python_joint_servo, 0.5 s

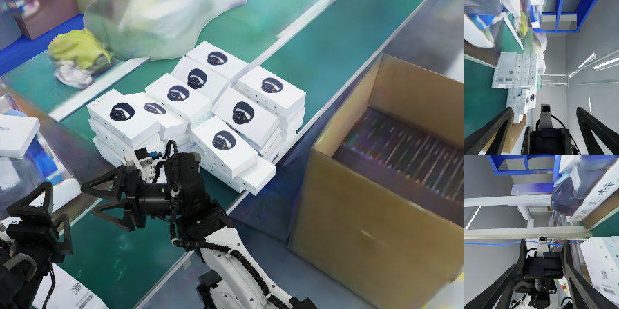R joints -19 36 20 14 -58 91, 255 -168 268, 78 63 -1, -2 1 -100, 70. L joints -45 85 45 38 10 -90, 306 -117 261, 57 -82 -4, 3 -3 100, 94. Camera -203 -6 912, 40 -48 -78, -77 -63 -1
right.servo_j([-0.336, 0.621, 0.356, 0.251, -1.011, 1.581])
right.gripper.move(0.070)
left.servo_j([-0.781, 1.484, 0.782, 0.659, 0.183, -1.568])
left.gripper.move(0.094)

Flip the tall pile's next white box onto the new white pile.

right.servo_j([-0.334, 0.632, 0.336, 0.296, -0.974, 1.567])
left.servo_j([-0.788, 1.516, 0.790, 0.701, 0.220, -1.575])
